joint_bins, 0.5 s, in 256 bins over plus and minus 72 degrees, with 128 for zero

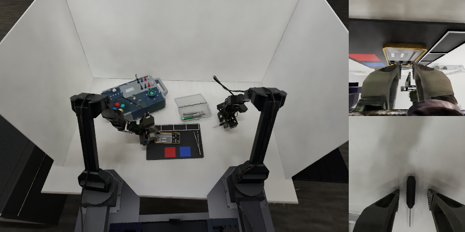R joints -2 29 27 -3 34 71, 362 -298 13, -1 0 -100, -94 -34 1, 36. L joints -10 32 42 88 -48 -21, 298 70 36, 6 -77 -64, 100 7 1, 17. Camera -193 10 961, 55 -3 -84, -5 -100 0

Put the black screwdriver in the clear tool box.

128 128 128 128 128 128 0 128 128 128 128 128 128 60
